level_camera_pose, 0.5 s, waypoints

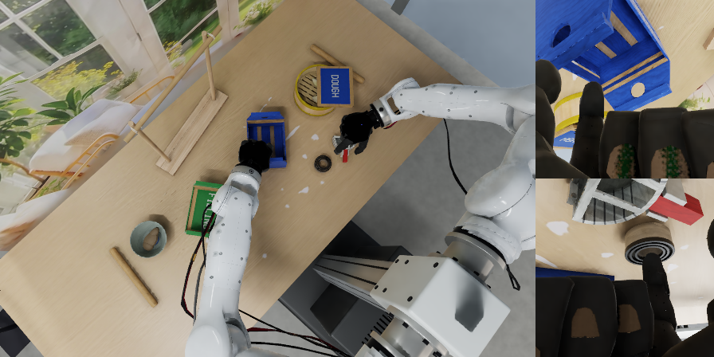R 270 1066 309, 6 79 -61, 100 -8 0, 39, tips -12 -128 179, -5 -188 185, 3 -140 115, 13 -136 104, 23 -130 90. L 7 989 263, 34 94 2, -7 0 100, 21, tips -24 136 181, -23 178 184, -9 137 114, 2 136 103, 13 133 91. Camera 1130, 1 98 20, 100 -1 0
R567766327506579439600492500039t500500500i500500500m500500500r500500500l500500500 L502747316534594502493500600021t500500500i500500500m500500500r500500500l500500500

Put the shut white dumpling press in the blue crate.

R568769328508579439600490500038 L502747316534594502493500600024t501501500i501499500
